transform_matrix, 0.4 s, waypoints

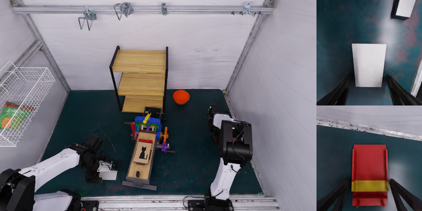R 359 -441 18, 9 -48 -87, -98 -18 -1, 91. L 157 215 15, -1 -18 -98, -100 3 0, 78. Camera -139 -67 873, 66 0 -75, -1 -100 0
right matrix: 0.154 -0.984 0.094 0.359 -0.856 -0.180 -0.484 -0.441 0.493 -0.006 -0.870 0.018; gripper: 0.091
left matrix: -0.030 -1.000 -0.007 0.157 -0.984 0.031 -0.178 0.215 0.178 0.002 -0.984 0.015; gripper: 0.078

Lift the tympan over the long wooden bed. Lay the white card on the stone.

right matrix: 0.158 -0.983 0.093 0.360 -0.856 -0.183 -0.484 -0.441 0.493 -0.004 -0.870 0.018; gripper: 0.051
left matrix: -0.034 -0.999 -0.004 0.157 -0.983 0.034 -0.179 0.215 0.179 -0.003 -0.984 0.014; gripper: 0.038
